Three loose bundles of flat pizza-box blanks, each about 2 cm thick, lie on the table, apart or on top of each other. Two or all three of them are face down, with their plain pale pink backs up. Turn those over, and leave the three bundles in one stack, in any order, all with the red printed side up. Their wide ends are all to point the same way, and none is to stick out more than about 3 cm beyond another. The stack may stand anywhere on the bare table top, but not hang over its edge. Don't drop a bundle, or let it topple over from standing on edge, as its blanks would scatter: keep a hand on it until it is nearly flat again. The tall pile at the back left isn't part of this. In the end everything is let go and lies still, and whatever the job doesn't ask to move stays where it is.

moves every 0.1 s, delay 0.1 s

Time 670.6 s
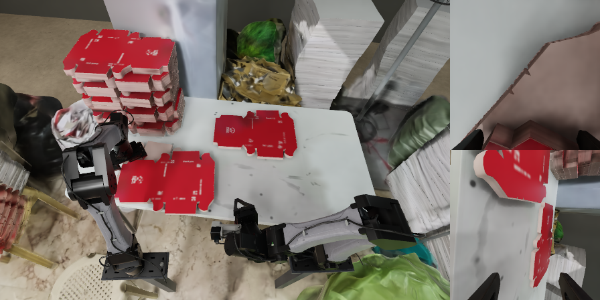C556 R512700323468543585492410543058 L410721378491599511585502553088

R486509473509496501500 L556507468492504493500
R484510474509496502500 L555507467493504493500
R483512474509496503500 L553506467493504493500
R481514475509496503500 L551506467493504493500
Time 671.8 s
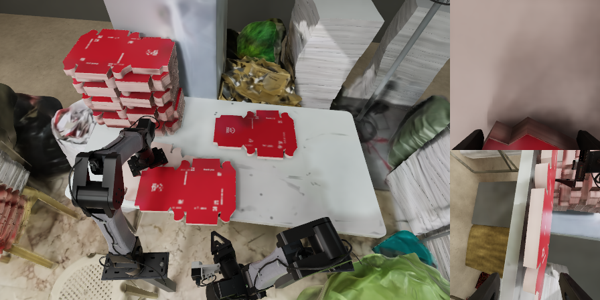C556 R494719305456528586488404525058 L429719373492599511587502549088

R494511502507501500500 L488463498499494499500
R497511503507501499500 L487464495498494499500
R501509504506501498500 L478470495498490498500
R504506504505501497500 L471480492495486497500
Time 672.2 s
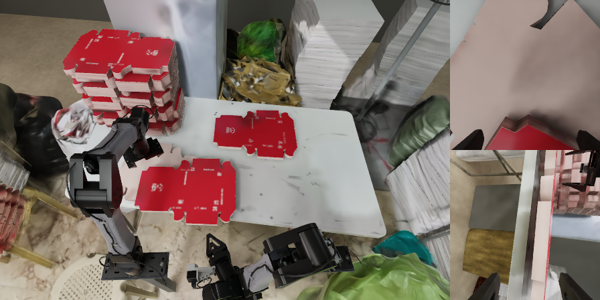C556 R491722304455524586489403522058 L425710377492599514585500553088

R505505504505502497500 L470485491495485496500
R507506504505502496500 L468489495494484496500
R507506504505502496500 L469495494492483495500
R506506504504501497500 L474499494492485494500
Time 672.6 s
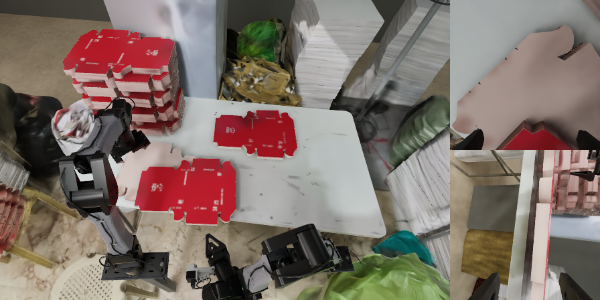C556 R490722304455523586490403521058 L414703379491599513574498567088

R505505503503501497500 L475498493492485494500
R504503502 L480498492493487495500
R504503501 L483498494493488495500
R504503501 L487500492493490495500
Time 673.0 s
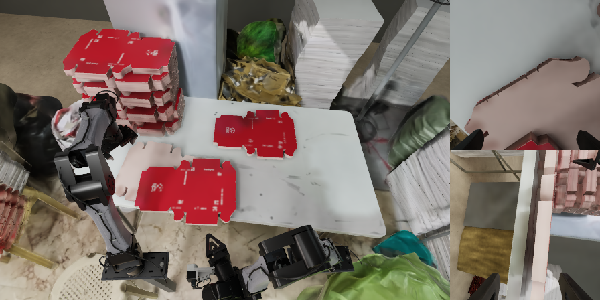C556 R491722305456521587489402518058 L403700382492599510563498578088

R503503501 L490501492493492495500
R503503501 L494502491494493495500
R502503500 L496503491494495496500
R502502500 L497503491494495496500
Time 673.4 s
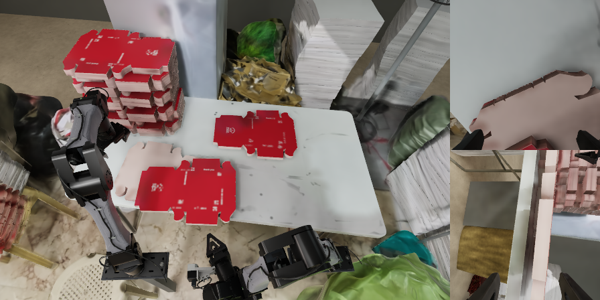C556 R491722305456521587488402518058 L398699382493599507556498583088

R502502501 L497503492495496496500
L496503493495495496500
L497503493495496496500
L499504493495497496500
